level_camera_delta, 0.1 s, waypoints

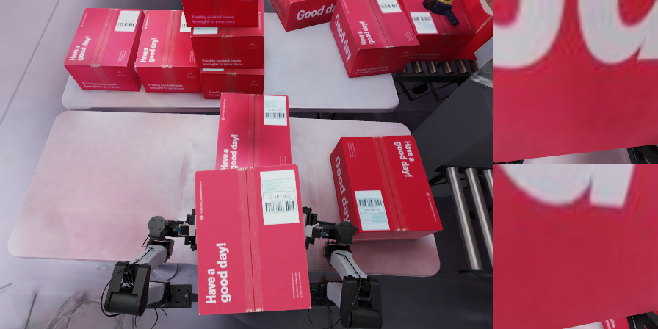R 156 1023 242, -99 -1 13, 13 -36 93, 95. L -117 1040 226, 100 -1 -3, -3 25 -97, 95. Camera 1248, 1 91 42, 100 -1 0

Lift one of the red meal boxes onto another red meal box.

R501502507499503500500 L499489517504492499500
